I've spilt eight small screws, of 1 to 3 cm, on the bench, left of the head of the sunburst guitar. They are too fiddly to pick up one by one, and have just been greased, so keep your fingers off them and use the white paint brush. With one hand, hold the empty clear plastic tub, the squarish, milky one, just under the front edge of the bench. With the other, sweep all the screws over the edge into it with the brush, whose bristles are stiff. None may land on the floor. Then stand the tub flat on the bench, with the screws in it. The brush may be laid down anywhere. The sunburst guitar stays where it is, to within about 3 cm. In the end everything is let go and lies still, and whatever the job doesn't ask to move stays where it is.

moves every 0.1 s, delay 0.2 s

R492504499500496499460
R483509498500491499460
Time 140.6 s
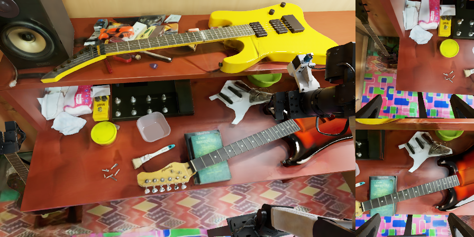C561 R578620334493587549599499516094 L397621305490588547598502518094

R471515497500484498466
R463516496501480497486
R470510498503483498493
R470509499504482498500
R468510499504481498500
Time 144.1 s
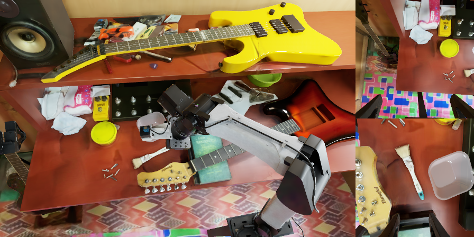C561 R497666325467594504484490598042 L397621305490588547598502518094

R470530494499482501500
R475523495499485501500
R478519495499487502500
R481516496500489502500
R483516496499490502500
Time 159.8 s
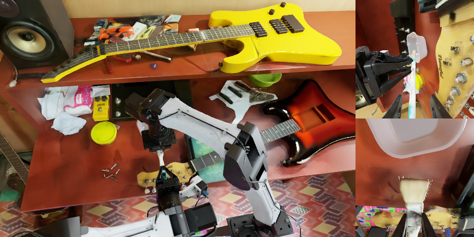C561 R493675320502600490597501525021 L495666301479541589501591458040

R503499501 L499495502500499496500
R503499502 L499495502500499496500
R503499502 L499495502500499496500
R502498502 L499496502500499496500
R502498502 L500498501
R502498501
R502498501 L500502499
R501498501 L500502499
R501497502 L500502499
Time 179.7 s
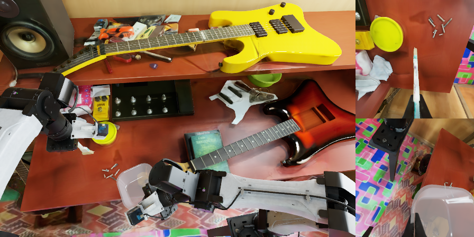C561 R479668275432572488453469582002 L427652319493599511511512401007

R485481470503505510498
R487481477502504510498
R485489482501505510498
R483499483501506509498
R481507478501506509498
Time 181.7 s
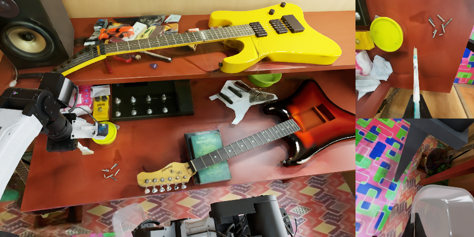C561 R470710254434574494455467583002 L427652319493599511511512401007

R466508508500501511498 L518510497500496500494
R460492514499501512498 L521513495500494500494
R457478517500500514498 L521513495500494500494
R465477515500500513498 L513510496500494501494
R474483511501499510498 L510508498500494501494
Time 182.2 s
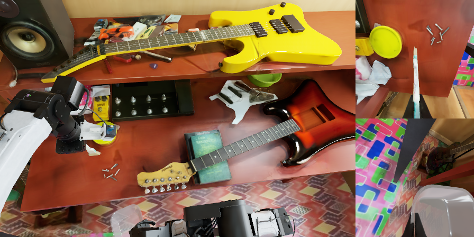C561 R465720255432573494457467584002 L433655318494599511512511401007

R480487508501498507498 L508508498500494501494
R479486508501498507498 L508510497500495502494
R480485508500498507498 L507511496499495502494
R482487509500499506498 L506510497499496502494
R484489510501499505498 L505509498499496502494
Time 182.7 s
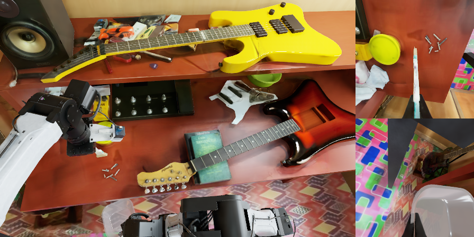C561 R459718259429570494459465584002 L438656318494599511516512402007

R485490508501499505498 L505509497499496502494
R485489508501498506498 L504509497499496502494
R487489506501499506498 L502508497499497502494
R488489505501499506498 L500507497499498503494
R489488503501499506498 L498507497499498503494
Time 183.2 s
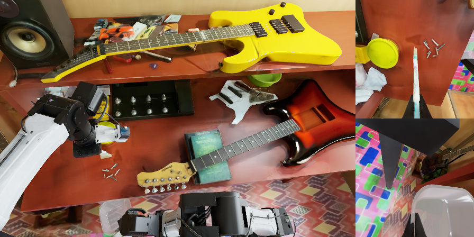C561 R456718262429570494459466585002 L441658318495599511519512403007

R489488502501499506498 L498507497499499503494
R489488502501499506498 L498506497
R489488502501499506498 L498506498
R489488503501499506498 L498506498
R489488502501499506498 L498506498
R489488502501499506498 L498505498
R490489502501499505498 L498505498
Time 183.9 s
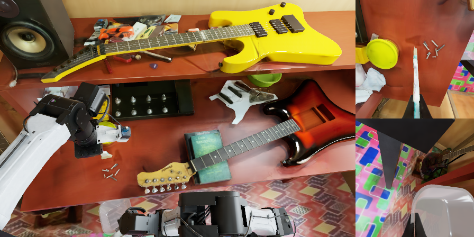C561 R455718262429570494459466584002 L442658317494599511520511403007

R490489503501499505498 L498505498
R491489502501500505498 L498505498
R492490503501500505498 L498504498
R492491503501500505498 L498504498
R492491503501500505498 L498504498
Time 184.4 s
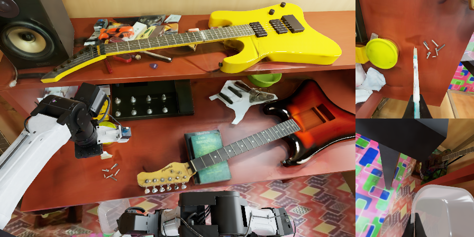C561 R455718262428569494459465584002 L442658317494599510520512403007

R492491503501500505498 L498504498
R492491503501500505498 L498504498
R492490503501500505498 L498504498
R493491502500500504498 L499503498
R494492502500500504498
R495493501500500503498
R495493501500500503498
R495493501
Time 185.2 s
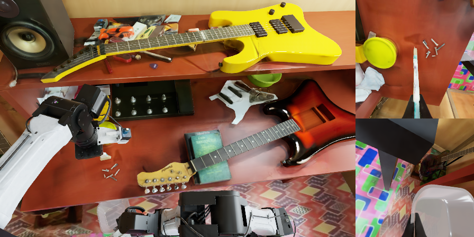C561 R454717263427568494459464584002 L441660317492599510520511403007

R495493500500500503498
R495493500500500503498
R495493500500500503498 L498502500
R495493501 L496504501
R495493501500500503498 L496505501
R495494500 L495506502
R496494501 L495506502501500499494
R496494501 L494505503
R496494501 L494505503
R496495501 L494504504
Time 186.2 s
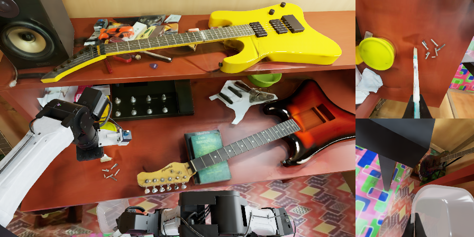C561 R454717263427568494459464584002 L441663317492599509521511403007

R496495500 L495504503
R496495500 L496504503
R496495501 L500500500500500500494
R496495501
R496495500
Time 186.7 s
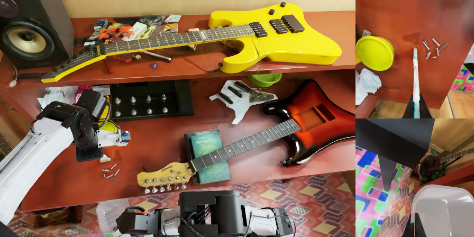C561 R454717263427568494459464584002 L440664317492599509521511403007

R496495500
R496492501502497500498 L496502498
R495488502503494499498 L494504495
R496489502503494499498 L494506486
R498490501502496499498 L492507479501500500494
R499490499 L493507472
R498488498 L493507466
R496487498 L496507459494500501494
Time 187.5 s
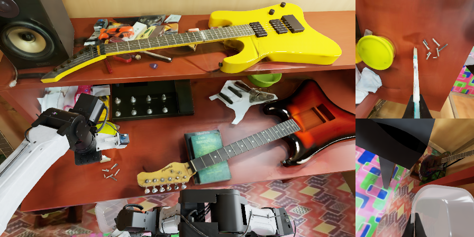C561 R453717264429570493455463581002 L440665315493599515521516404007

R495486499 L498506454491500501494
R495485499500499503498 L501506451490500502493
R495485499500499503498 L503505449489499501493
R495485499500499503498 L504505447489499501493
R495486499 L504505446489499500493
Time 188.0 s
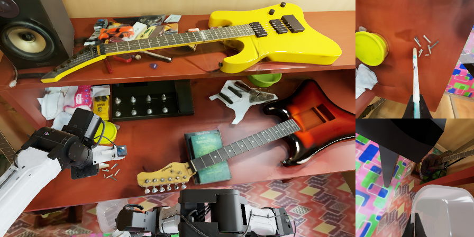C561 R454717264430571492454463581002 L439665307493598519521520404007

R495486499 L504505446488499500493
R495486499 L504505446488498500493
R495485499 L504504446488498500493
R495486499 L504504446488498499493
R495486499 L503504449487498499493
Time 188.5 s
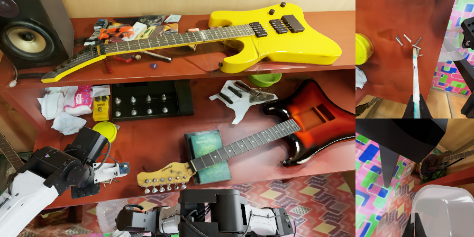C561 R454717264430571492454463581002 L442665295493598518520519404007

R495486499 L502504453487498499493
R495486499 L501504459487498499493
R495486499 L501503461487498499493
R495486499 L502503462487498499493
R495486499 L503503462487498499493
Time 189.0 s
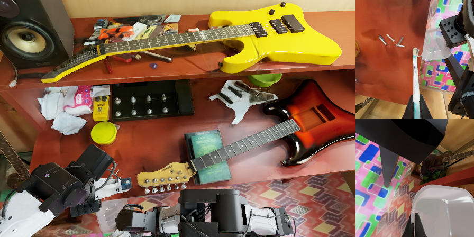C561 R454717263430571492454463581002 L445665284493599514520516403007

R496488499 L504495468490498499493
R498494500 L504490473493498499493
L503487481495498500493
L504482492500498499493
L504480498503498498493
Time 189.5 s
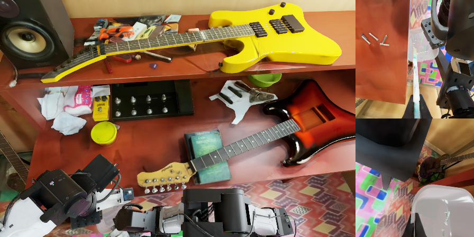C561 R452714263428569492455462581002 L447665275492599506520508402007

L503482499503499498493
L502484500503500499493
L502484500503500499493
L502483501504500499493
L501484501504500500493
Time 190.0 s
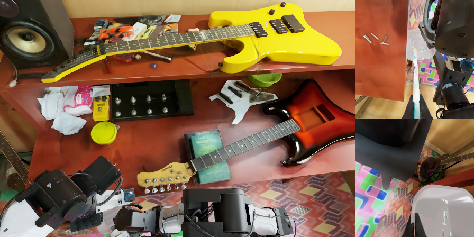C561 R452714263428569492455462580002 L448660274492599507522509403007

L500487501503500500493
L499490501
L499492501
L500493501
L500493501
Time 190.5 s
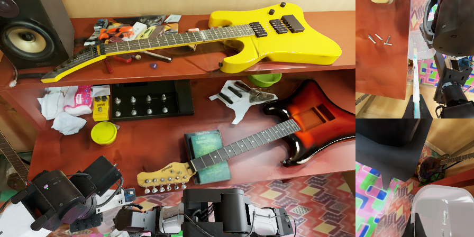C561 R452714263428569492455462580002 L449658275492599509521511403007

L500493501
L500493501
L500493501
L500493501
L500494501
L500496501
L500497500
L500498500
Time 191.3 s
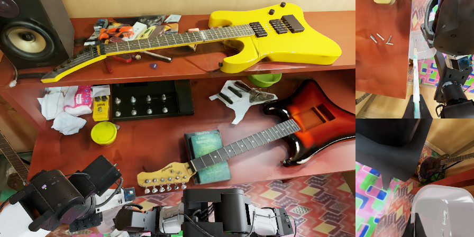C561 R452714263428569492455462580002 L449657275492599510521511403007

hold
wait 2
R502500500500501500498 L500499511
R504500499500503500498 L499499522
R507500499500505500498 L499500536501502500494
R510500501500507500498 L499503545500503500494
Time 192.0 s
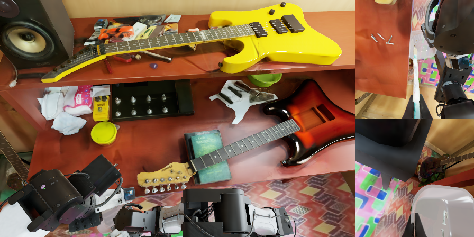C561 R452714263428569492455462580002 L449656276492599510522512403007

R511499501500508500498 L501504545500505500494
R508495500500508502498 L502504546501506499494
R506491499500508503498 L502503546501507499494
R505490500500508504498 L501503544501506499494
R502491501500507504498 L501504545500506499494
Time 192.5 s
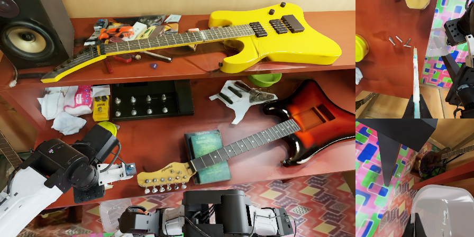C561 R457716264430571496458463583002 L448656291491599510523512403007

R500492501500505503498 L501505546500506499494
R499492501500504503498 L501505544500505499494
R499492500500503503498 L500506541500505499494
R499492500500502503498 L500507536500505499494
R499492499500502503498 L499507532499504499494
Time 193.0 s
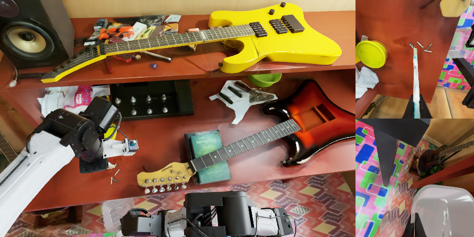C561 R458716264429571499462463585002 L447656308491599511519513403007

R499492499500502503498 L500508527499504499494
R499492499500502503498 L500507520499503499494
R499492499500502503498 L500511512499503499494
R499492499500502503498 L500514507
R499493499500502503498 L500516505
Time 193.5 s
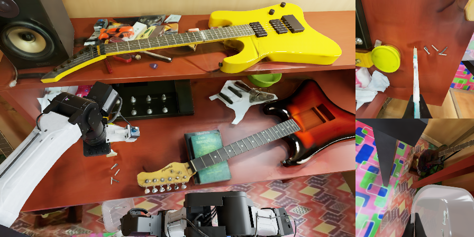C561 R458715264429571500462463585002 L447657319491599512516514402007

R499496500 L500519503
L499521502497501499494
L499521502497501499494
L499521502497501499494
R501501501 L499518501497501499494
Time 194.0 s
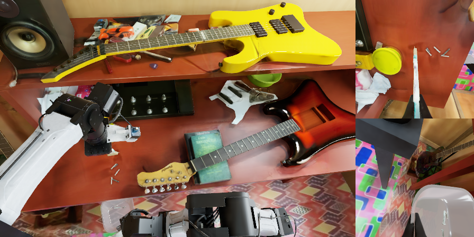C561 R457713264427568501465462585002 L447659320492599513515514402007

R501502500 L499515501497501499494
L499513501497500499494
L499513500497500499494
L499513500496500499494
L499513499496500499494
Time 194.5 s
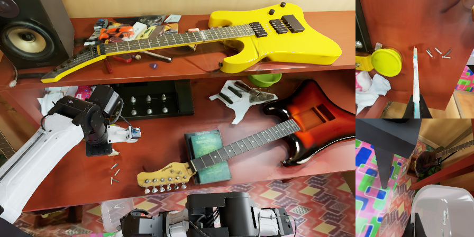C561 R457713264427568501465461585002 L448661320492599514515515402007

L499513499496501499494
L499512499497501499494
L499512499497500499494
L499512499497500499494
L499512499496500499494
L499511499496501499494
L499511499496501499494
L499511499497500499494
L499511499497500499494
L499511499497500499494
L499511499496501499494
L499511499496501499494
L499511499496500499494
L499511499497500499494
L499511499497500499494
L499511499497501499494
L499511499496501499494
L499511499496501499494
L499511499497500499494
L498515498497500499494
L498518496497500499494
L497523492497500499494
L497525491
L497518484
L496514476
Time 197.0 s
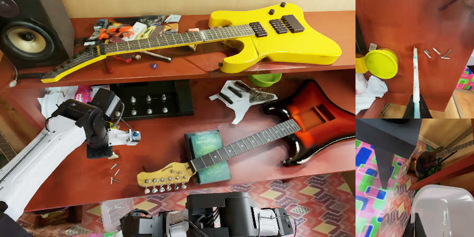C561 R457713264427568501465461585002 L447664319491599512515513402007

L497513470497501499493
L496512464494500500493
L499511458492500500494
L501511455491500500493
L503510453491499500493
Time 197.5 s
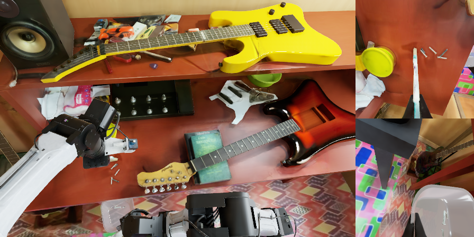C561 R457713264427568501465461585002 L446665313493598518515519403007

L503510453491499500493
L503509453491499500493
L503509453491498499493
L503508453491498499493
L503508454491498499493
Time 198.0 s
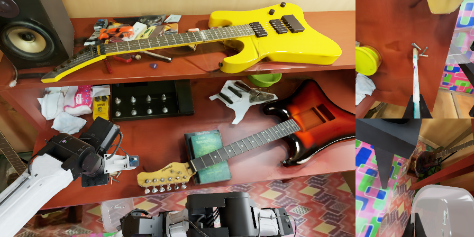C561 R457713264427568501465461585002 L448665302493598517514518403007

L504508455491498499493
L504508456491498499493
L503507460491497499494
L501506464491497499493
L500505468490497499493
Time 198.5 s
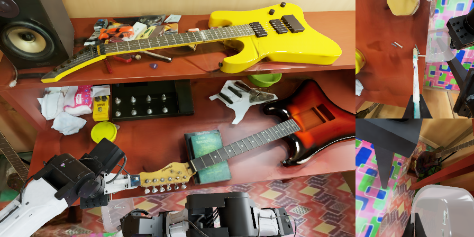C561 R457714264427568501465462585002 L450665288493599514513515402007

L501505472491498499494
L503504475492498499493
L504504476493498499493
L505496481496498500493
L506489487499498500493
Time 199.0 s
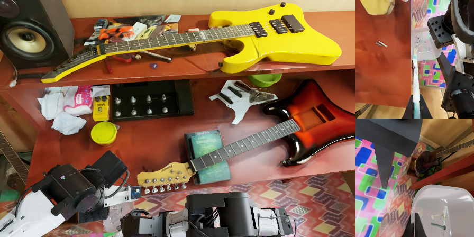C561 R457714264427568501465462585002 L452664278494600508514509401007

L507479494503498501493
L507471502506498500493
L503479502504498501493
L498491500501498502493
L495501498499498503493
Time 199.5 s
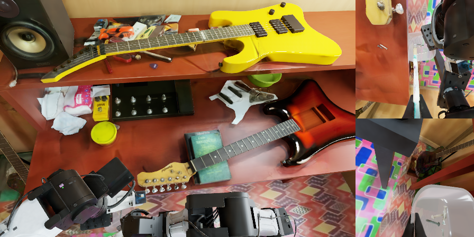C561 R457714264427568501465462585002 L456657276496599511514511402007

L496503498
L498502499
L499503499
L499503499
L500503500
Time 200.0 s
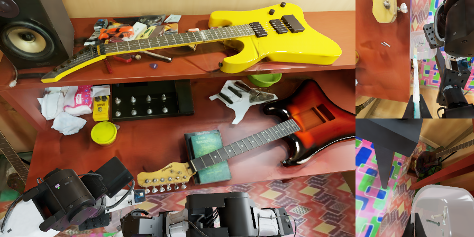C561 R457714264427568501465462585002 L455655276494599512515512402007

L500502500
L499503500
L500503500
L500502500
L500503500
L500502500
L500502500
L500503500
L500503500
L500502500
L500503500
L500503500
L500503500
L500503500
L500502500
L500502500
L500503500
L499503512499501501494
L499503524499503501494
L499503537500505500494
L500502545501506499494
L502501548501508498494
L503501549501510499494
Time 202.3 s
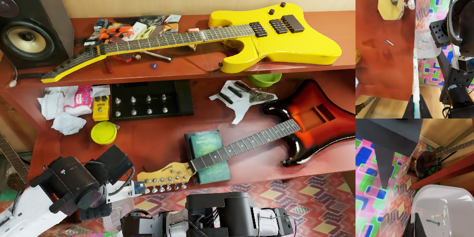C561 R457714264427568501465462585002 L454656280492599509516511402007

L503502549501510499494
L502502547501510498494
L501502545501509498494
L501503541500509498494
L502503536500508499494
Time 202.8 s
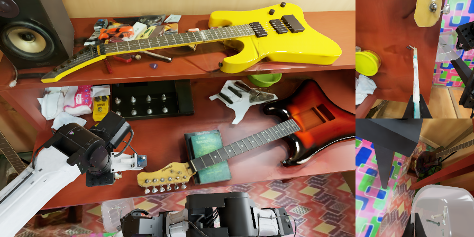C561 R457714264427568501465462585002 L454657301492599511510512401007

L502504530500507499494
L502504522500506498494
L501507514500505498494
L501511508499503498494
L502513506499503498494
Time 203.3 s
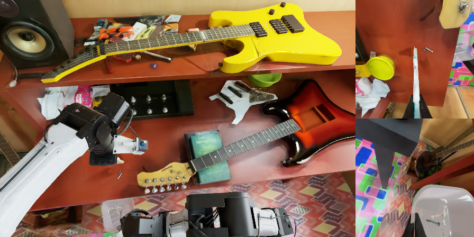C561 R457714264427568501465462585002 L454657312492599512504513401007

L501516504
L500518502498501499494
L500518502497501499494
L500518502
L500515502
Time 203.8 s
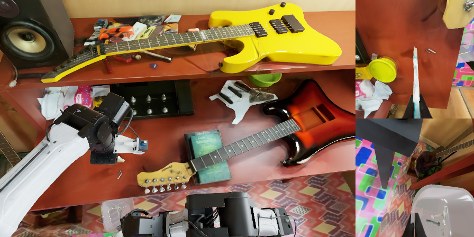C561 R457714264427568501465462585002 L454660314493599513502514401007

L500512501
L500510501
L500509500
L499509500
L499509500497501499494
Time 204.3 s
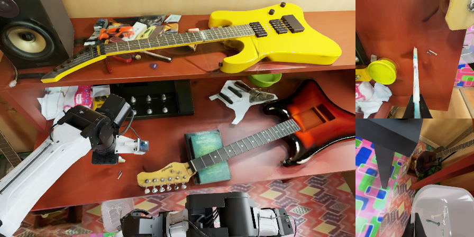C561 R457714264427568501465462585002 L454661314493599514502514401007

L499509499497501499494
L499509499497501499494
L499509499
L500509499
L499509499
L500508499
L500507499
L501506499
L501506499
